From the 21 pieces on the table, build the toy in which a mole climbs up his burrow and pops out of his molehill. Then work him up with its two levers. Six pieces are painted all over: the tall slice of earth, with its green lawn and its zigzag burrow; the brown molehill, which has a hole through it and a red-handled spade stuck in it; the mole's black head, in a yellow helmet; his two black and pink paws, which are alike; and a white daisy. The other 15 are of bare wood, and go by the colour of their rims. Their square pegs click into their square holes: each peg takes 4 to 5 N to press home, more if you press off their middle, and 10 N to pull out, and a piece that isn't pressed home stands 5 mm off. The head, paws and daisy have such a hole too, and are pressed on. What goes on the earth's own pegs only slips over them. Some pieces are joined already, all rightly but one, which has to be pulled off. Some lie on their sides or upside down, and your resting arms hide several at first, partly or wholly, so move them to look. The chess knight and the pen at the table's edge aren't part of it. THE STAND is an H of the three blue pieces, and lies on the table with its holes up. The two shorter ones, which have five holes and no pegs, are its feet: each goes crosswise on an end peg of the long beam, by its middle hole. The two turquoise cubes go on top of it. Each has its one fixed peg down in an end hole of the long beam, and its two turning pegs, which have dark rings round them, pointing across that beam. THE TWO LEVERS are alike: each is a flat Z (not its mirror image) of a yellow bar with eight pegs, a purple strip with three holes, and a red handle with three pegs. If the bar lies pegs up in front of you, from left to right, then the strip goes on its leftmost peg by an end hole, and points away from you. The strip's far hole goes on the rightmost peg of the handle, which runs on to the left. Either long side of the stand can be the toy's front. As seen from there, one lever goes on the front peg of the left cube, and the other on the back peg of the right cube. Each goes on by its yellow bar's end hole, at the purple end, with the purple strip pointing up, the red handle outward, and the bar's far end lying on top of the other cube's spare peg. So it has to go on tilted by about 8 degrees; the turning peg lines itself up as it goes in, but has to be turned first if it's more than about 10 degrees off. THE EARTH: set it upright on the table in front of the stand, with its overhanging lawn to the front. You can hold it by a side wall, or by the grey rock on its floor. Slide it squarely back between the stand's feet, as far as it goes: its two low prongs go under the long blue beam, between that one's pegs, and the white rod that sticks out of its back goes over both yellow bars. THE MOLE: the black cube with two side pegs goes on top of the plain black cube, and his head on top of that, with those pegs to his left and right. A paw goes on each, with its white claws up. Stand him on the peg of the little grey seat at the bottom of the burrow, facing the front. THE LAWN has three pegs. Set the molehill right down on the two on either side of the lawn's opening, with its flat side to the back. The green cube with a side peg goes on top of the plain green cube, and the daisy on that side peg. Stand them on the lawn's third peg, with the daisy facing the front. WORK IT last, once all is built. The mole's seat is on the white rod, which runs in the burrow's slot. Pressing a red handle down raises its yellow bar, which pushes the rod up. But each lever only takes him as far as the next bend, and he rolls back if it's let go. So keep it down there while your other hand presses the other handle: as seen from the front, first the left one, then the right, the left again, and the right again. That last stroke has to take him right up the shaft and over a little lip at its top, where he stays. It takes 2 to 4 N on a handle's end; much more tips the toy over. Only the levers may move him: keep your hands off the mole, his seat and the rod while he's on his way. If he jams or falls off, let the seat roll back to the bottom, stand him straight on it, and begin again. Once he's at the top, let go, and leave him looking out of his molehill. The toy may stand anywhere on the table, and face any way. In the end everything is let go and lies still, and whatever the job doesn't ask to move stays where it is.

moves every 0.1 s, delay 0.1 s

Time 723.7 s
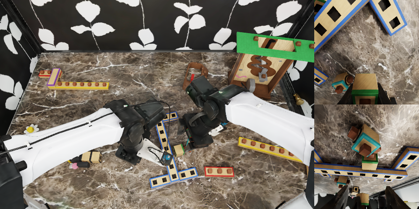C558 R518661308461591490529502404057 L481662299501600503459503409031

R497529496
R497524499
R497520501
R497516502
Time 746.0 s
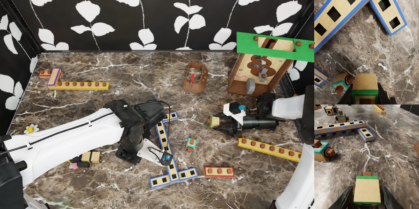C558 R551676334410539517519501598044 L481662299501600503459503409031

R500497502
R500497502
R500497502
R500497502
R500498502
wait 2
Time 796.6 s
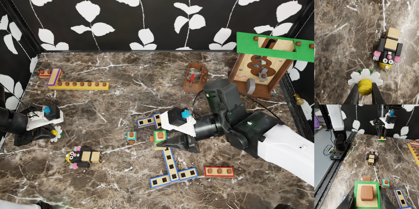C558 R497626297408538491490498599031 L417651312545588514524504403020

R501507496494497499490 L550473484505497478490
R501507496493498499490 L549472484505497478490
R501507496493498499490 L549472484505497478490
R501507496494498499490 L548471485505497478490
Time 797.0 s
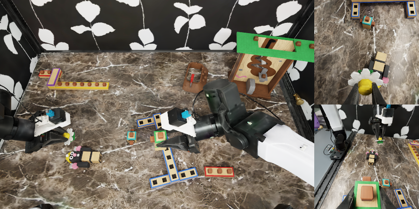C558 R497626297408538491490498599031 L430646307559579519526504403020

R501507496494498499490 L548471485505497477490
R501507496494498499490 L548471486506497477490
R501507496494498499490 L546471488507497478490
R501507496494498499490 L545470489507497478490
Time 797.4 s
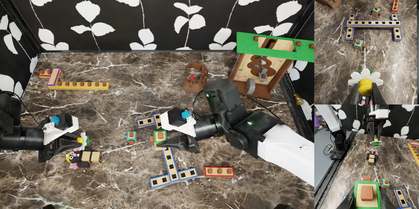C558 R497626297408538491490498599031 L444641301572566521527502404020

R501507496494498499490 L544469491507496477490
R501507497494498500490 L539472493506496479490
R501505498495498500490 L537471494506497479490
R501503499497499500490 L536470495506497479490
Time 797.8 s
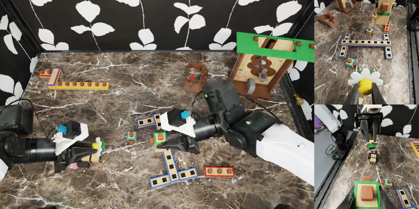C558 R497627296408538489488501599031 L457636295581553525529501404020

R501501499 L536469495506497479490
L535468496506497479490
L535467499506497480490
L532468502506496483490
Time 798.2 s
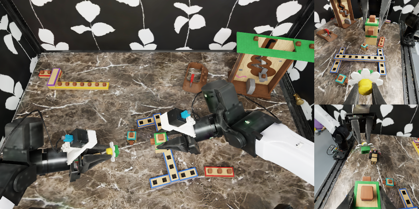C558 R497628296408538488488502599031 L468632290589538526529499404020

L523472507506494487490
L518474513507493491490
L516477515507493493490
L516481513507495495490
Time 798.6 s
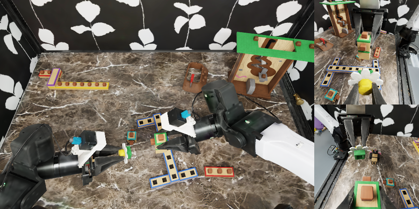C558 R497628296408538487488503599031 L476629288592529526529496404020

L511484511506495496490
L508485511507495496490
L508485509507496496490
L509486508507497496490
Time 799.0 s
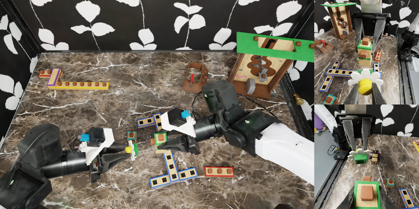C558 R497628296408538487488503599031 L480628290592529528530496405020

L509486507507497496490
L506485507507497496490
L506485507507497496490
L506484507507497496490
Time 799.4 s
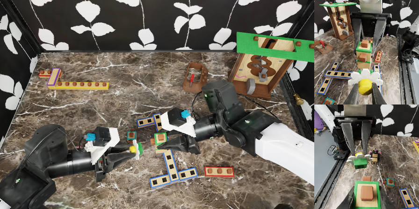C558 R497628296408538487488503599031 L483628290592529528531496405020

L505485506507498496490
L503484505507498496490
L502483505507498496490
L501483504507498496490
